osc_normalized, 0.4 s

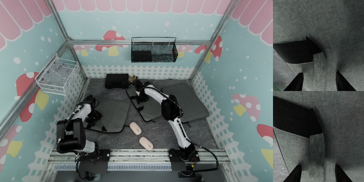R 415 -17 44, 10 6 -99, 38 -92 -2, 52. L 221 334 51, 0 0 -100, 85 -53 0, 52. Camera -141 42 896, 63 -2 -78, 0 -100 2

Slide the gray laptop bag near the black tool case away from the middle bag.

[0.000, 0.000, -0.004, -0.003, 0.001, -0.001, -0.14, -0.002, 0.004, -0.003, -0.005, -0.010, -0.006, 0.78]
